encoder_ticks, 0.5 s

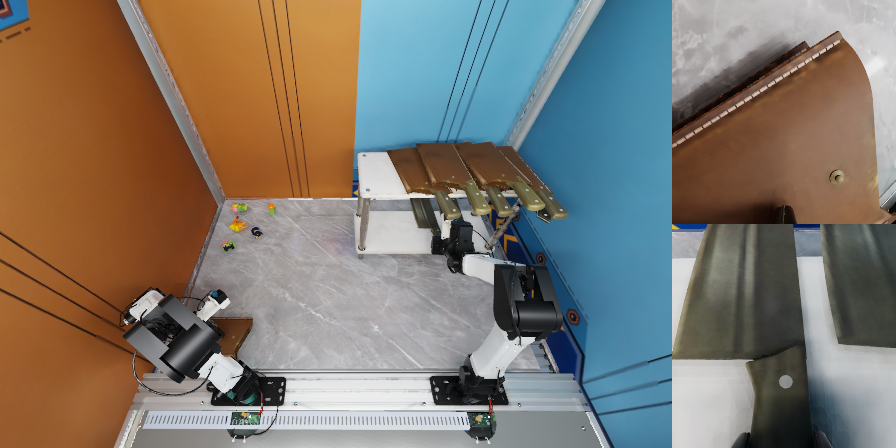R joints -1 101 52 12 1 -1, 470 -317 79, 80 -3 -60, -3 -100 2, 32. L joints 56 90 51 -71 19 91, 139 409 48, 9 -46 -88, -55 -76 34, 0. Camera -136 53 891, 64 1 -77, 0 -100 -1
2036,3192,2642,2182,2059,2042,32,2686,3071,2626,1237,2268,3086,0

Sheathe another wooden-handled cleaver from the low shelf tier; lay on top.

2036,3130,2615,2203,2056,2046,0,2676,3085,2597,1269,2248,3080,0
